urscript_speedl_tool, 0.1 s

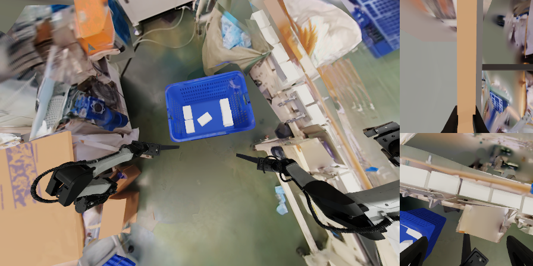R 640 463 22, 41 87 28, 57 -1 -82, 93. L -751 615 -256, -99 1 12, 1 100 0, 14. Camera 1631, -6 99 12, 100 6 0

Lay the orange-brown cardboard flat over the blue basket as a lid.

speedl(in_tool([0.000, 0.000, 0.000, 0.00, 0.00, 0.00]), a=5) # right
rq_move(0) # right
speedl(in_tool([0.000, 0.000, 0.000, 0.01, 0.01, 0.03]), a=5) # left
rq_move(255) # left
